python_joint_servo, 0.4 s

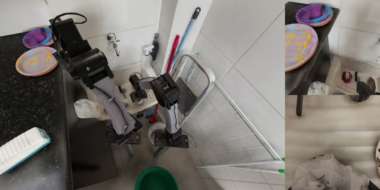R joints 37 115 66 -30 1 10, 298 82 182, 13 10 -99, 45 -89 -3, 72. L joints 42 73 130 -85 0 0, 183 314 707, 65 59 -49, 67 -74 0, 69. Camera -182 39 1055, 51 1 -86, 6 -100 2
right.servo_j([0.651, 2.014, 1.149, -0.525, 0.013, 0.177])
right.gripper.move(0.072)
left.servo_j([0.732, 1.276, 2.264, -1.486, 0.006, -0.008])
left.gripper.move(0.069)

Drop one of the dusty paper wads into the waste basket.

right.servo_j([0.636, 1.914, 1.194, -0.681, 0.015, 0.171])
right.gripper.move(0.069)
